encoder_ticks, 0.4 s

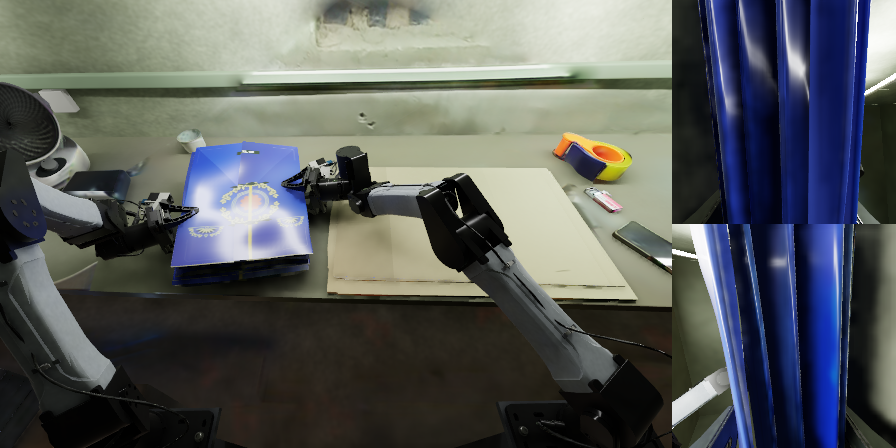R joints 33 165 128 23 -50 76, 508 148 50, 12 98 -15, 5 -16 -99, 61. L joints 27 127 70 -26 84 0, 407 352 67, 47 -88 -11, -4 -14 99, 60. Camera -50 10 554, 66 3 -75, -1 -100 -5
2420,3923,3508,2313,1484,2914,61,2357,3492,2842,1748,3003,2043,60

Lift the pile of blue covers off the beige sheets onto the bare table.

2420,3922,3508,2313,1482,2913,57,2357,3488,2840,1727,3028,2054,58
